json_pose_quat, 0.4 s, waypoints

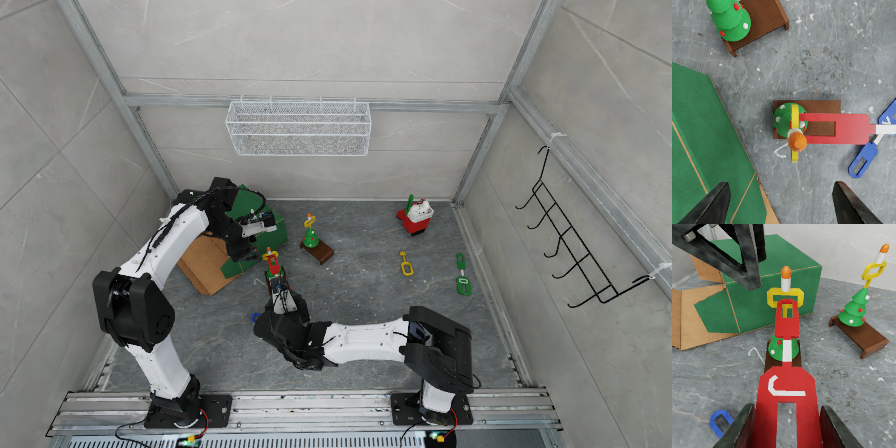R 240 82 150, 87 30 -39, 33 -94 1, 43. L 370 170 183, 14 -38 -91, -94 -33 -1, 71. Camera -124 -42 876, 65 -2 -76, -1 -100 2
{"right": {"position": [0.240, 0.082, 0.150], "rotation": [0.088, -0.821, -0.144, -0.545], "gripper": 0.043}, "left": {"position": [0.370, 0.170, 0.183], "rotation": [0.118, 0.797, -0.566, 0.173], "gripper": 0.071}}

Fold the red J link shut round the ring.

{"right": {"position": [0.246, 0.089, 0.156], "rotation": [0.098, -0.818, -0.142, -0.549], "gripper": 0.000}, "left": {"position": [0.370, 0.170, 0.184]}}
